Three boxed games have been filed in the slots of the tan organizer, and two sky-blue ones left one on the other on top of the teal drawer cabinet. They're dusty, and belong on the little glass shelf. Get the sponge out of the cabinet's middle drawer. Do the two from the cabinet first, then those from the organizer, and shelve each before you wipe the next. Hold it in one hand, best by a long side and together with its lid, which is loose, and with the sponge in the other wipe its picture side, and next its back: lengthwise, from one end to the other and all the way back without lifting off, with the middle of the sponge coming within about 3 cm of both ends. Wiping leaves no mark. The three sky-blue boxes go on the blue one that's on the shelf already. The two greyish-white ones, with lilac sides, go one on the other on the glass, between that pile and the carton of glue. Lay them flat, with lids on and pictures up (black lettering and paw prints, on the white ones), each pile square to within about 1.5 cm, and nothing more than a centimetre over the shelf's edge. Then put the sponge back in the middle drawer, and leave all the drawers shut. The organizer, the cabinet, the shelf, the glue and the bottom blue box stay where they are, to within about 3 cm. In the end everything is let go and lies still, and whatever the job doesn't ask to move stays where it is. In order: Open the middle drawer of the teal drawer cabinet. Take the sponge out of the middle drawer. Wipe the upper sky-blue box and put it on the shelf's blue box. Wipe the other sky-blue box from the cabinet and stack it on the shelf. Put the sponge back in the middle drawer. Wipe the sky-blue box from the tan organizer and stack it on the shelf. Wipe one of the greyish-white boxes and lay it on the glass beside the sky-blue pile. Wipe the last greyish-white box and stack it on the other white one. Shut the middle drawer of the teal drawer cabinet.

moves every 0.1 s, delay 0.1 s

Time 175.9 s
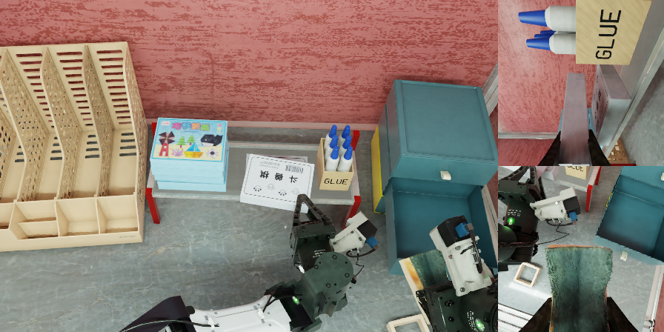C554 R570661313483584552595500530048 L527682364482499598501600501023

L503506500498501504490
L503506500498501504490
L503506500498500504490
L503506500498500504490
L503506500498500504490
L503506500498501504490
L503506500498501504490
L503506500498500504490
L503506500498500504490
L503506500498500504490
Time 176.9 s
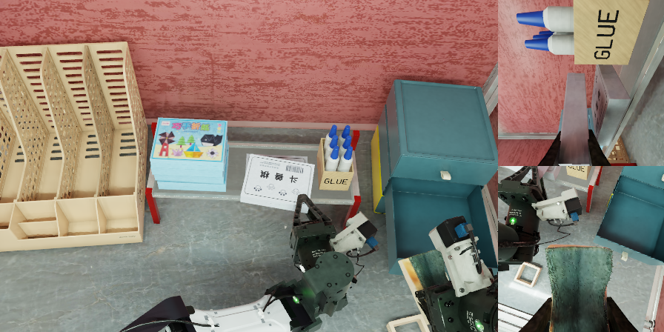C554 R570660313483583552595500530048 L527682364482500598500600501023

L503506500498501504490
L502507500498501504490
L502506500498500503490
L502505500498500503490
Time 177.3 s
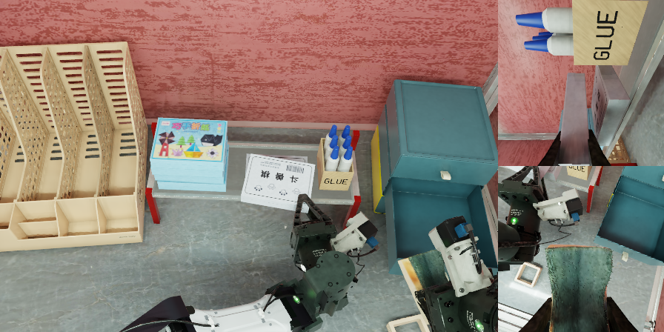C554 R570660313483583552595501530048 L528682364482500598499600500023

L502505500499500503490
L502505499
L502505499
L502503499
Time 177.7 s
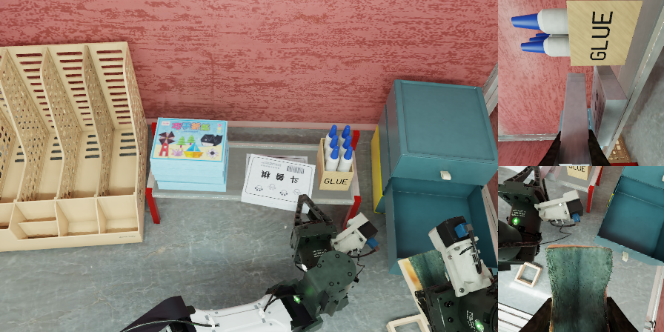C554 R570660313483583552595501530048 L528683364482500598498600499023

L502502499
L501501499
L502501499
L500504508500500500490
L499508516500499499490
L499511517501499498490
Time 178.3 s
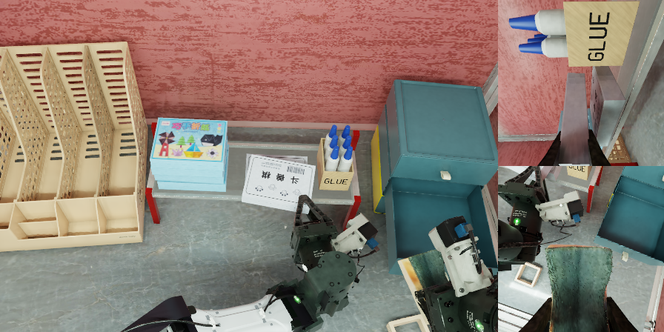C554 R570660313483583552595501530048 L528684364482500598498600499023

L497514515501499497490
L495511511501499498539
L496504508501500497539
L498499506501500497531
